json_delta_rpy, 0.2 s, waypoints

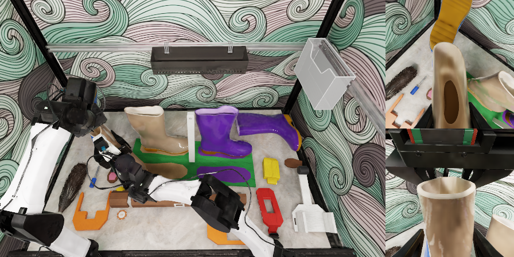R 336 257 284, 79 59 16, 56 -80 21, 62. L 369 293 335, 60 25 -76, 56 -81 18, 40. Camera -127 -56 888, 64 1 -77, 0 -100 -1

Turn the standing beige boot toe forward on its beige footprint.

{"right": {"position": {"x": 1.3, "y": 0.8, "z": -3.2}, "rotation": {"roll": -0.4, "pitch": 0.1, "yaw": 0.4}, "grip": 0.46}, "left": {"position": {"x": 0.0, "y": 0.1, "z": 0.0}, "grip": 0.00}}
